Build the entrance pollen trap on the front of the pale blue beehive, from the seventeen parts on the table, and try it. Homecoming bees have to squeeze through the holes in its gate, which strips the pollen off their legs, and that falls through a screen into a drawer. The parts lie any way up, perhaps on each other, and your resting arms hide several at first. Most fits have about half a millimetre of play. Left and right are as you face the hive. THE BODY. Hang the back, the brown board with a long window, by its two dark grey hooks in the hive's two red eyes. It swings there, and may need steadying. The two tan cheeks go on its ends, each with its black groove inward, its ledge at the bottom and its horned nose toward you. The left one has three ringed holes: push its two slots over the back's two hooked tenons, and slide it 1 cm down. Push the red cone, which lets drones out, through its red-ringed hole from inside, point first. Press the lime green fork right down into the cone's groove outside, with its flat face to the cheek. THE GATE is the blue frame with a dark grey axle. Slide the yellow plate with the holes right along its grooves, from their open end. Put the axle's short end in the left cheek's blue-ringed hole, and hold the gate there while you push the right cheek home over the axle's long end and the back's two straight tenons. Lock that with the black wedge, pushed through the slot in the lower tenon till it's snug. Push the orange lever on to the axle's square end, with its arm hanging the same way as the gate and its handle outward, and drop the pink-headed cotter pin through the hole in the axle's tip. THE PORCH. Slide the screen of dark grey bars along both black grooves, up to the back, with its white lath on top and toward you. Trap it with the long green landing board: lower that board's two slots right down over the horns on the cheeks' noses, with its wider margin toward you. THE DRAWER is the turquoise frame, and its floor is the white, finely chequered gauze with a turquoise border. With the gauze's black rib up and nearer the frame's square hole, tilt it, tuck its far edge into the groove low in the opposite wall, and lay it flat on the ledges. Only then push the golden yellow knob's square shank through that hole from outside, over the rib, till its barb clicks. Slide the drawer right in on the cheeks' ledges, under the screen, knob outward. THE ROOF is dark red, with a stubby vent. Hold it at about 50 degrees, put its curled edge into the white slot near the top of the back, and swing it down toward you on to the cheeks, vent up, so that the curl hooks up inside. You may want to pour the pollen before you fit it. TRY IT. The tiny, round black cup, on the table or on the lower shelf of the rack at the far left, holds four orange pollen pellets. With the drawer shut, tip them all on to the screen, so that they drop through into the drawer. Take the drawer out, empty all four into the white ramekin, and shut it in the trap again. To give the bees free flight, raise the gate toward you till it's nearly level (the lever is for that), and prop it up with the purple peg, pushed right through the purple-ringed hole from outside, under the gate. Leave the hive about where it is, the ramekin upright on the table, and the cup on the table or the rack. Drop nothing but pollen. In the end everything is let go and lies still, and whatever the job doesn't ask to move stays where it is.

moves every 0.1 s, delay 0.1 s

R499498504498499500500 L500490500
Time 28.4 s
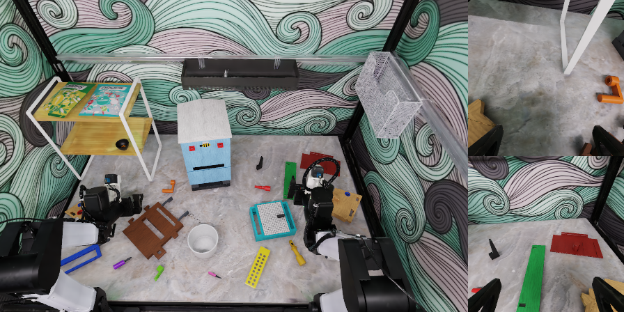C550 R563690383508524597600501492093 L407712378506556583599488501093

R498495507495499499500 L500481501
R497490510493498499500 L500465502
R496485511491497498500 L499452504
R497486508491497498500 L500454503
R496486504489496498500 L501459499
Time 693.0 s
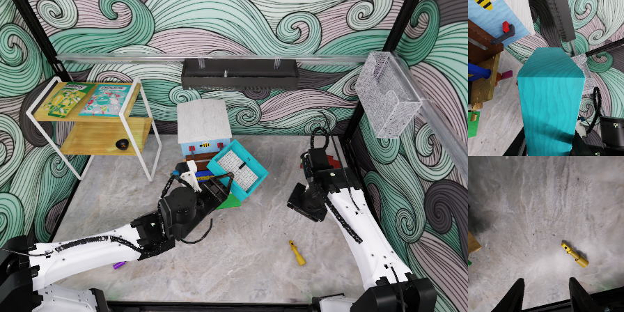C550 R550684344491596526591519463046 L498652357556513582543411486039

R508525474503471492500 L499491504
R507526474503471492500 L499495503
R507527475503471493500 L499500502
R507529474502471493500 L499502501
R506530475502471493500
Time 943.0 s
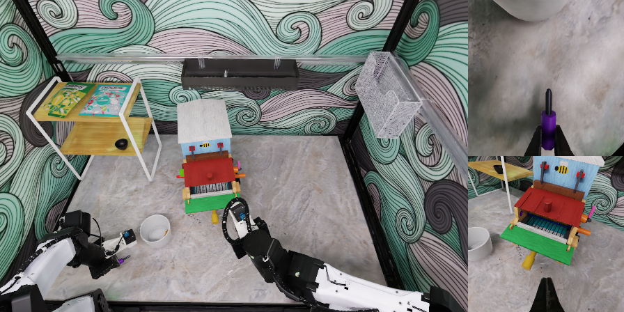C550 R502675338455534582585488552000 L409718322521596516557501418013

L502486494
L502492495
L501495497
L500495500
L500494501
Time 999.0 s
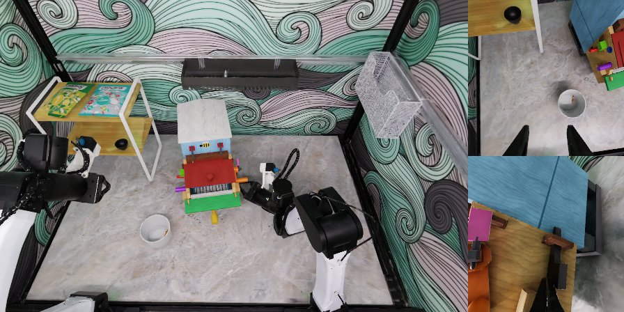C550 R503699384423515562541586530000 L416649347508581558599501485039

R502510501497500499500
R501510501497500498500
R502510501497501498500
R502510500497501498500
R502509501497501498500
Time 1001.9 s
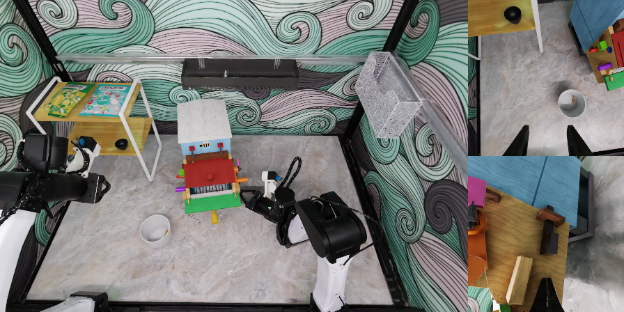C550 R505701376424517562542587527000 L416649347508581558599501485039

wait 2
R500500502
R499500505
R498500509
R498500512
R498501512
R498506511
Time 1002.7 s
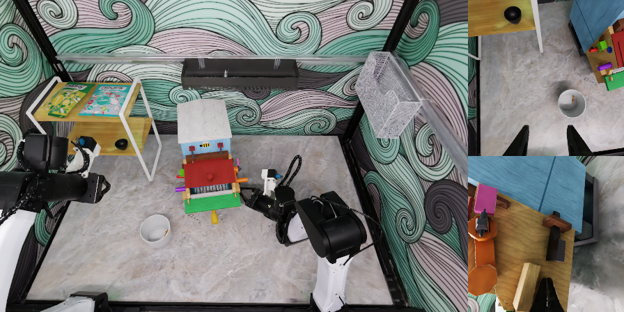C550 R504699379424515563541586530000 L416649347508581558599501485039

R498509510497499499500
R498509510497499499500
R498509509
R498509509
R498509509
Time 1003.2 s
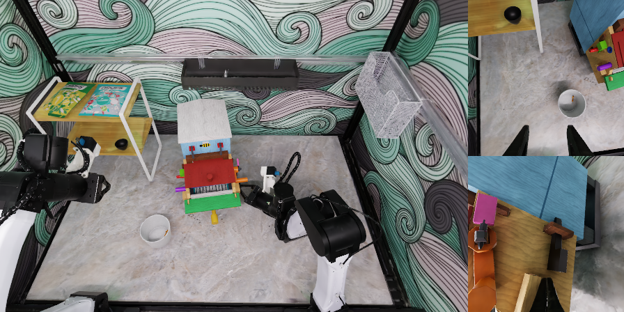C550 R504699380423515563541586529000 L416649347508581558599501485039

R498509508
R499510507
R499510505
R499510505
R499509504
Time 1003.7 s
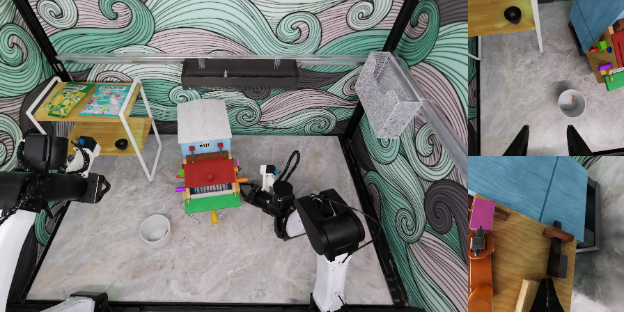C550 R503699381423515562541586530000 L416649347508581558599501485039

R499509504
R500509503
R501509501
R502507501
R501507500
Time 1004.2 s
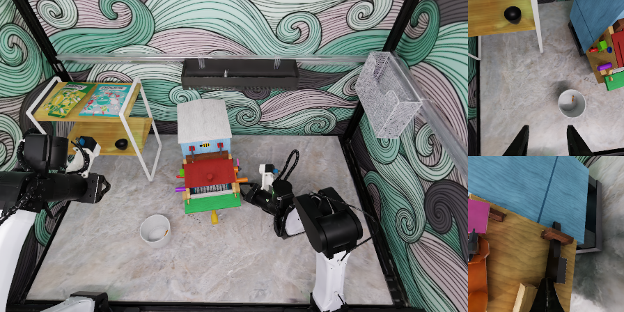C550 R503699382422515561541586530000 L416649347508581558599501485039

R501507500
R501506500
R501506500
R501506500
R501506500
R501506500
R501506500
R501506500
R501506500
R501505500
R501505500
R504505495
R507504490
R510504484
R514504479
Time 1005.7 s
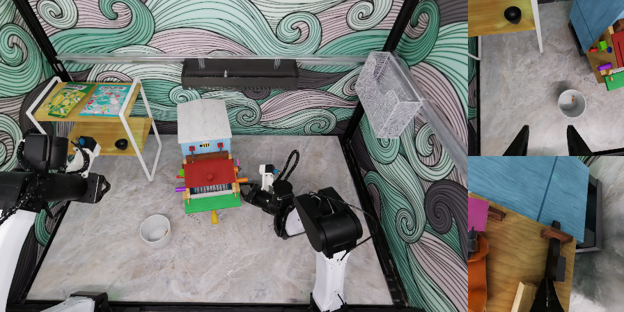C550 R504702381423518561542587528000 L416649347508581558599501485039

R513497485501500498500
R507478495509498500500
R502468503513497501500
R500466504514496501500
R500466505514495500500
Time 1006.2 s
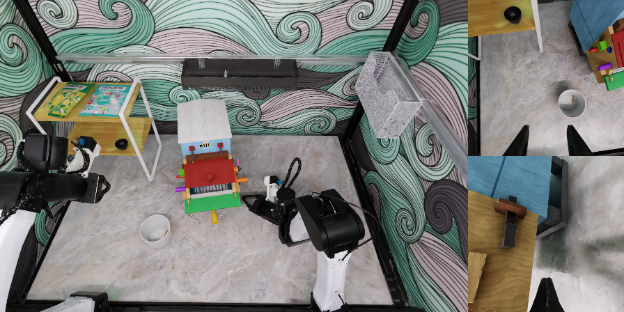C550 R509712376426530560548586516000 L416649347508581558599501485039

R499466506515494500500
R498464508515494501500
R497463507515493501500
R497465506515493501500
R498466506514492501500
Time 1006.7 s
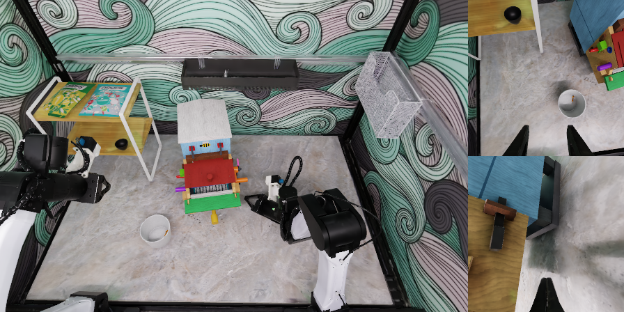C550 R511714378427534559553583517000 L416649347508581558599501485039

R498465506515492502500
R497465507514492502500
R498467507514492501500
R499470507514491500500
R503473508514489498540
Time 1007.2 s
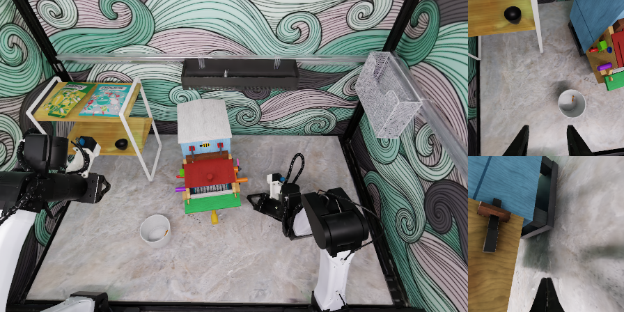C550 R514715379427537557556580521007 L416649347508581558599501485039

R507476508514488496540
R515481509514484494540
R521485507514481493527
R527485505514478494520
R529486500514476496507
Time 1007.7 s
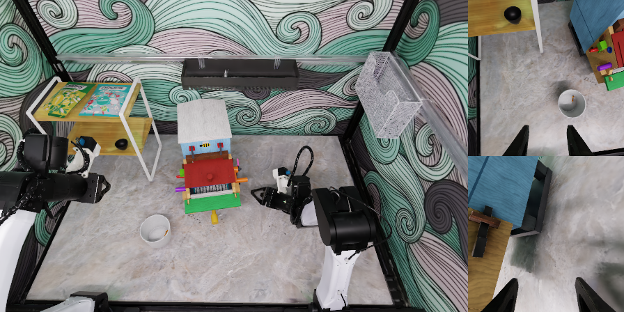C550 R524715384425541552561573531065 L416649347508581558599501485039

R525483495514474498500
R521480492515474501500
R505478496517472501500
R492479500518471500500
R482480503520470500500
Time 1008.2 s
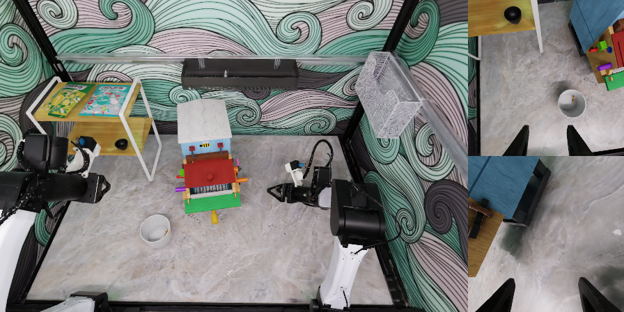C550 R536715388418542539557563552065 L416649347508581558599501485039

R476480503520470500500
R473479501520471501500
R472477501520471502500
R473474499520472504500
R474472498520473506500
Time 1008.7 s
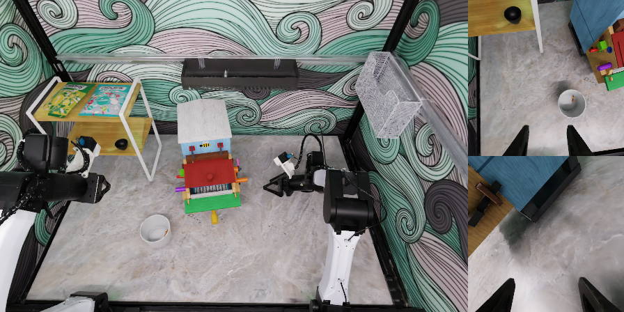C550 R530714394412544519540546579065 L416649347508581558599501485039

R474471495520474508500
R473469493519474509500
R473467491519475511500
R473464490519476513500
R473462487518478514500
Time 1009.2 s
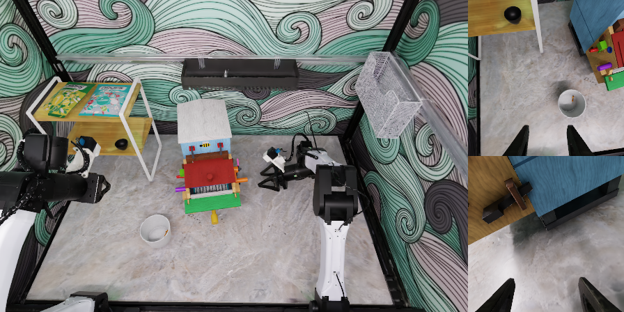C550 R523711395409542500512525596065 L416649347508581558599501485039

R473461486518479515500
R474460485516481516500
R474461485515483517500
R478467486509489515500
R481472488504495513500
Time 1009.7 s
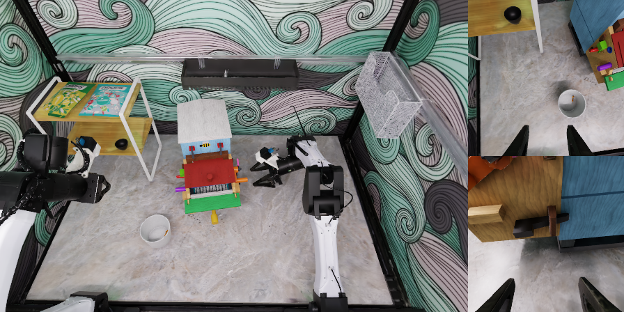C550 R516705393408537484485504599065 L416649347508581558599501485039

R483476492502499511500
R486477496501501510500
R486476499501501509500
R485473502503502509500
R487473503503502509500
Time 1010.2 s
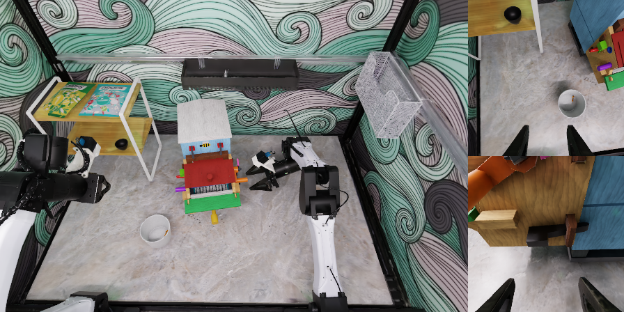C550 R513706390408535481481505598065 L416649347508581558599501485039

R488473503503503509500
R491470504503503509500
R492470504502503509500
R492466504503503509500
R492467504503503509500
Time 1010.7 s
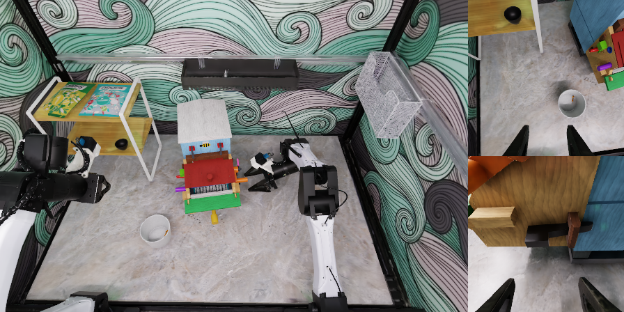C550 R512708389408534481481505598065 L416649347508581558599501485039

R493468504503503508500
R494473503503502507500
R496483501501501505500
R498495500499501503500
R499502500
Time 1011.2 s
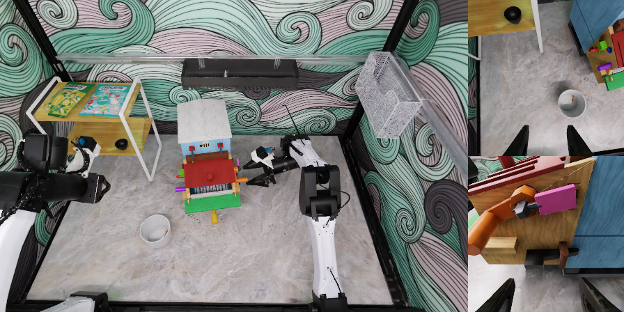C550 R510699391405528484483500599065 L416649347508581558599501485039

R500504499
R500504500
R500504500
R501503500
R501503500
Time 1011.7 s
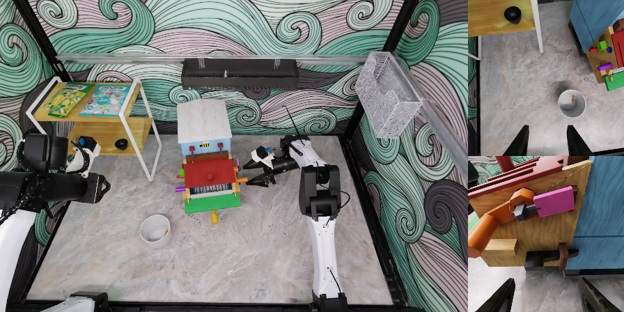C550 R510699391405528484484501599065 L416649347508581558599501485039

R500503500
R500503500
R500503500
R501503500
R498504499
R496504498
R492506497
R489503498
R490499500
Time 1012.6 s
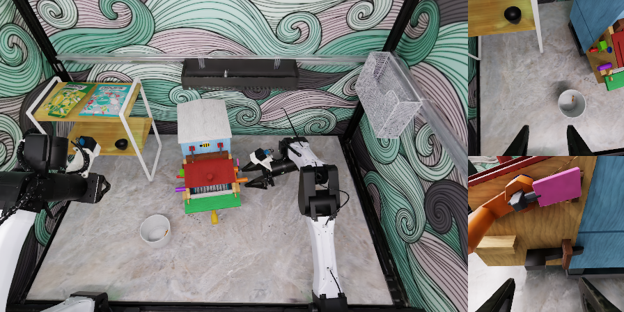C550 R508703389405528483483505598065 L416649347508581558599501485039

R491493502504500500500
R492490502505501500500
R494489502505501500500
R493490502504501500500
R493490504504500501500
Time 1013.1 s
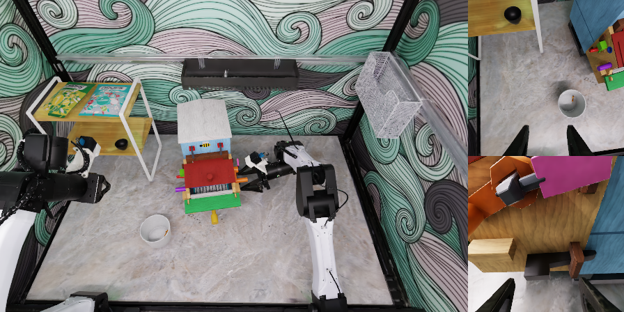C550 R505704388406528483483504599065 L416649347508581558599501485039

R494492503503500501500
R496492502503500501500
R497492503503501501500
R499492502
R499490502503501501500
